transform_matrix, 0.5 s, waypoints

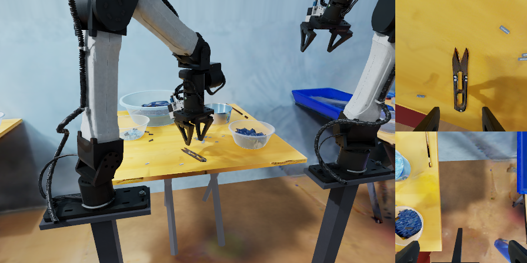R 273 -355 296, 43 1 -90, -3 -100 -2, 94. L 182 69 53, 0 0 -100, 48 -88 0, 45. Camera -441 190 346, 90 -19 -39, -21 -98 0
right matrix: 0.902 -0.026 0.431 0.273 -0.034 -0.999 0.010 -0.355 0.431 -0.024 -0.902 0.296; gripper: 0.094
left matrix: 0.876 0.481 0.002 0.182 0.481 -0.876 0.003 0.069 0.003 -0.001 -1.000 0.053; gripper: 0.045

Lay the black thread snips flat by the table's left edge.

right matrix: 0.902 -0.026 0.431 0.273 -0.034 -0.999 0.011 -0.355 0.431 -0.025 -0.902 0.296
left matrix: 0.877 0.481 -0.002 0.185 0.481 -0.877 0.003 0.070 0.000 -0.003 -1.000 0.035
